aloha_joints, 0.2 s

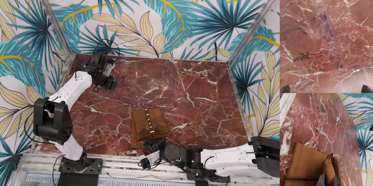R joints 84 66 13 27 23 -55, 99 0 105, 47 78 -41, 56 10 82, 11. L joints -10 94 76 -43 5 9, 401 217 152, 45 -17 -88, -35 -94 1, 93. Camera -126 31 884, 54 1 -84, 5 -100 2
[-0.173, 1.645, 1.334, -0.750, 0.090, 0.150, 1.00, 1.470, 1.154, 0.227, 0.477, 0.407, -0.956, 0.12]

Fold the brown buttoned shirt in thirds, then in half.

[-0.173, 1.645, 1.334, -0.750, 0.090, 0.150, 1.00, 1.464, 1.122, 0.177, 0.404, 0.418, -0.951, 0.00]
